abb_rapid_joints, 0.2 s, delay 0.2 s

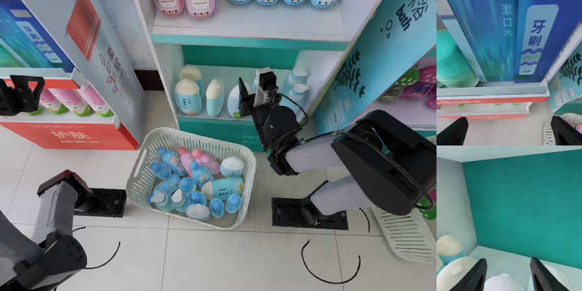R joints 40 86 15 75 22 -1, 319 -130 385, 95 30 5, 30 -95 -2, 51. L joints 39 38 66 -66 32 23, 187 363 516, 85 1 -53, 1 -100 -1, 92. Camera -99 -64 905, 39 2 -92, 5 -100 0
T_ROB_R: MoveAbsJ [40.4,86.2,15.0,75.3,22.4,-1.1], vmax, fine, tool0;
T_ROB_R: g_MoveTo 51.1;
T_ROB_L: MoveAbsJ [38.6,37.6,65.9,-66.2,32.2,23.4], vmax, fine, tool0;
T_ROB_L: g_MoveTo 92.0;

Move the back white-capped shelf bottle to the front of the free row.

T_ROB_R: MoveAbsJ [17.4,87.4,20.7,69.2,-19.3,2.9], vmax, fine, tool0;
T_ROB_R: g_MoveTo 50.7;
